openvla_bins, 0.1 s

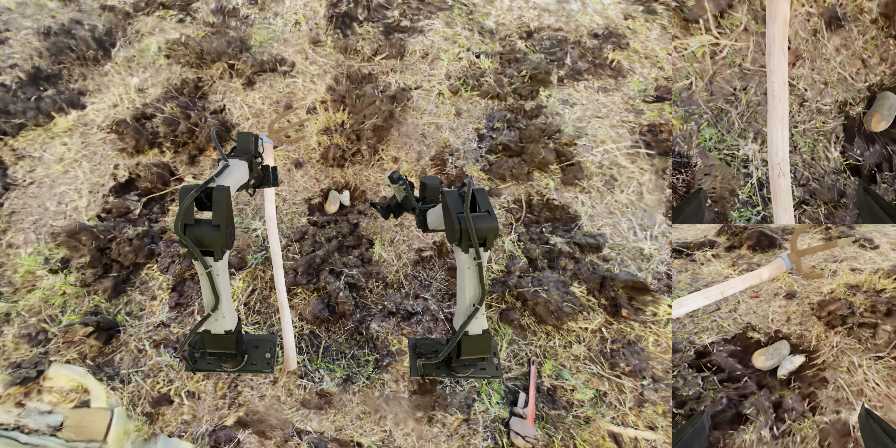R 149 -95 1200, -72 -32 62, 63 -68 38, 91. L -240 -130 1164, 1 6 100, 99 -14 0, 91. Camera 1170, -1 -49 -87

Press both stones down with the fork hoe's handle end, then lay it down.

128 128 128 128 128 128 254 128 124 118 132 128 130 255
